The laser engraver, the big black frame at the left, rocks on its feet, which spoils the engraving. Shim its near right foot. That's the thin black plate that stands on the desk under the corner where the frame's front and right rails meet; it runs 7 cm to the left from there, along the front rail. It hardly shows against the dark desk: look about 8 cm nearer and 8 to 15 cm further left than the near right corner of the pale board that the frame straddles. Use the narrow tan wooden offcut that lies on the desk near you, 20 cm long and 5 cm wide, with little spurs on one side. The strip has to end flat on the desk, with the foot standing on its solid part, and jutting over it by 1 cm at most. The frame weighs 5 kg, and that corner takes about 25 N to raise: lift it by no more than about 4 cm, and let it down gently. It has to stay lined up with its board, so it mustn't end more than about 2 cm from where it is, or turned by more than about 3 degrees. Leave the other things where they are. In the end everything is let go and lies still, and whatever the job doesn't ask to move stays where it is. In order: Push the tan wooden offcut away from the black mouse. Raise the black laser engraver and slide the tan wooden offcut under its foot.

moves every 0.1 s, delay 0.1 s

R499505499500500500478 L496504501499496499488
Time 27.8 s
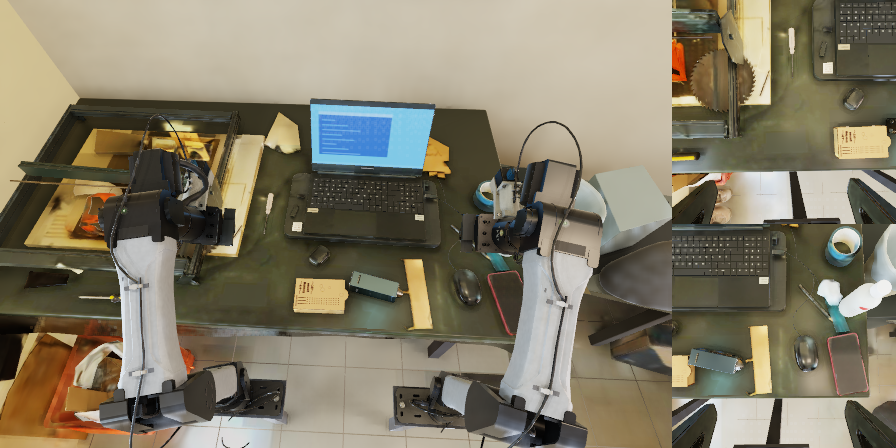C558 R573650335501588548600502494092 L438651342503588547600500492092

R497510498500500500478 L492509502498492498488
R495516495501499500490 L485516503496486497494
R492517492503499499500 L480520505495481496500
R490519490503499499500 L477523505494477495500
R489522490503499499500 L475525506494475494500
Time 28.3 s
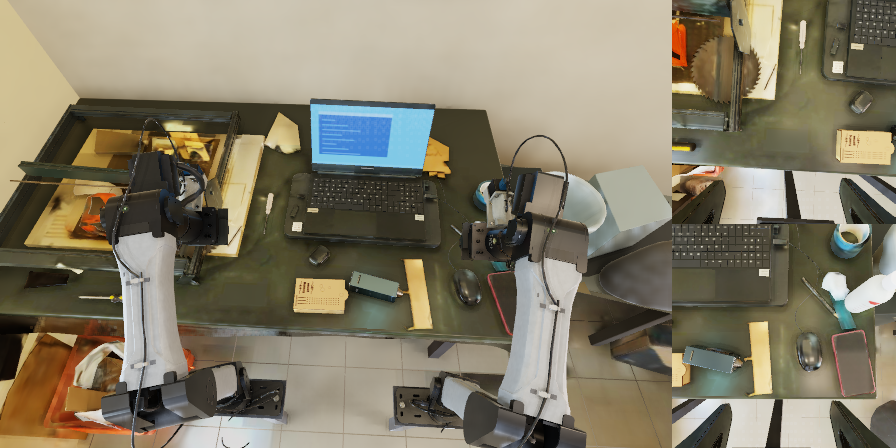C558 R572658334500588547600502495071 L434656342501590543600497504081

R490524491 L474525505494473494500
R491525491502500499500 L474525505494473494500
R492524491 L474525505494473494500
R492524491502500499500 L474526505494472494500
R492524491 L474526504494472494500
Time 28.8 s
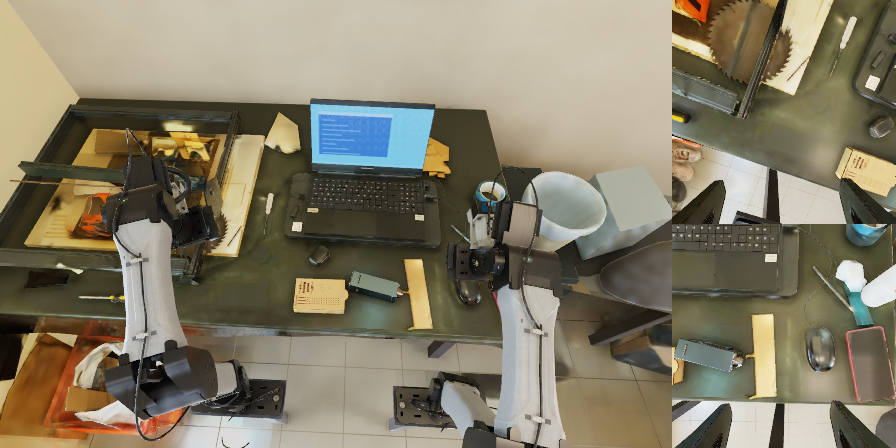C558 R568670331499587549600502498071 L424666345495594534593492535081

R492525491503500499500 L474526504494472494500
R492525491 L474526504494472495500
R492525491502500499500 L474526504494472495500
R492525492 L475526504494472495500
R492525493502500499500 L474526504494472495500
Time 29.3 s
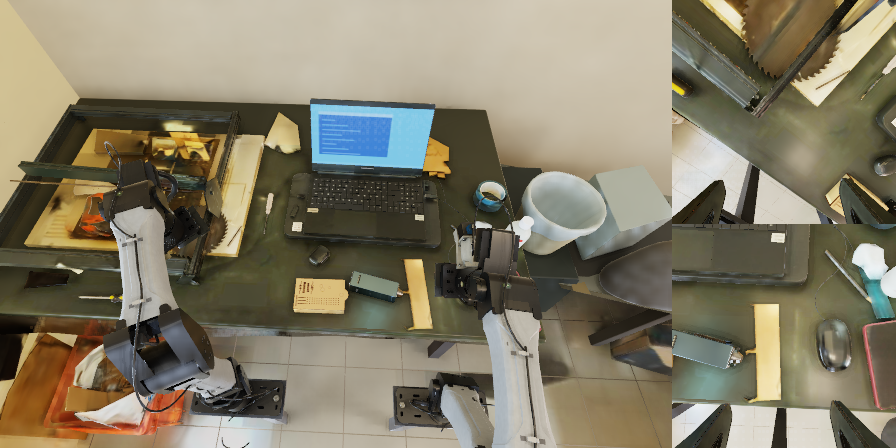C558 R564683327498587550600502500071 L413678347493597522574490567081

R493525493 L474527504494472495500
R493525492502500499500 L473526504494472495500
R493526492 L473524505494472495500
R493526492502500499500 L473522507495472496500
R493526493 L472518509497472497500
